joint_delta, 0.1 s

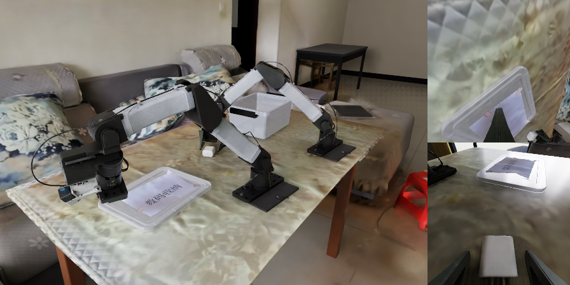R joints 32 140 99 -40 -65 -82, 311 150 25, -44 79 -42, 87 49 2, 72. L joints 78 138 125 -79 29 4, 175 662 83, 48 -13 -87, 84 -23 49, 0. Camera -533 988 553, 64 -66 -39, -71 -70 0

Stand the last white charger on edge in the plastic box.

R500506498502503500501
